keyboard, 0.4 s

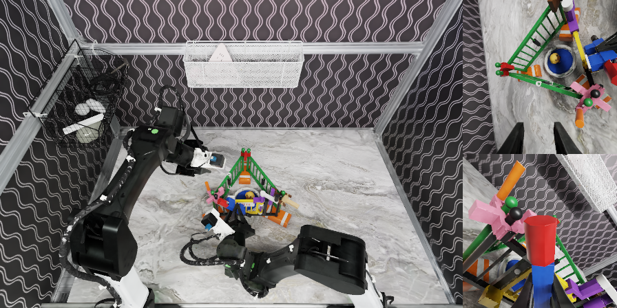R 7 762 402, 0 3 100, 69 -72 2, 16. L -73 659 494, 57 78 25, -22 44 -87, 33. Camera 891, -1 78 63, 100 1 0

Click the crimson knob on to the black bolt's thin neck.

R> a4 f3 j17 x15
